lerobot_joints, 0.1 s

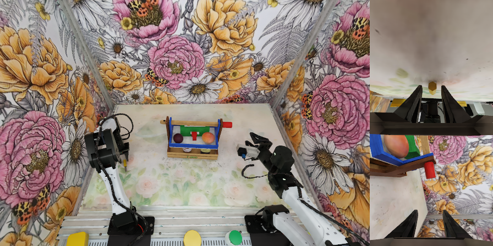R joints 5 46 23 13 -13 -77, 316 -240 222, 94 30 -18, 24 -19 95, 49. L joints 18 129 97 -81 0 0, 315 404 18, -38 -12 -92, 30 -95 0, 36. Camera -126 71 889, 63 -1 -78, -1 -100 0
{"right_j1.pos": 5.2, "right_j2.pos": 45.8, "right_j3.pos": 23.2, "right_j4.pos": 12.8, "right_j5.pos": -12.5, "right_j6.pos": -77.1, "right_grip.pos": 53, "left_j1.pos": 17.8, "left_j2.pos": 129.0, "left_j3.pos": 97.0, "left_j4.pos": -81.2, "left_j5.pos": 0.3, "left_j6.pos": -0.1, "left_grip.pos": 38}

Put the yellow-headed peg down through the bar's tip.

{"right_j1.pos": 5.2, "right_j2.pos": 45.8, "right_j3.pos": 23.2, "right_j4.pos": 12.8, "right_j5.pos": -12.5, "right_j6.pos": -77.1, "right_grip.pos": 54, "left_j1.pos": 17.8, "left_j2.pos": 129.0, "left_j3.pos": 96.9, "left_j4.pos": -81.1, "left_j5.pos": 0.3, "left_j6.pos": -0.1, "left_grip.pos": 39}
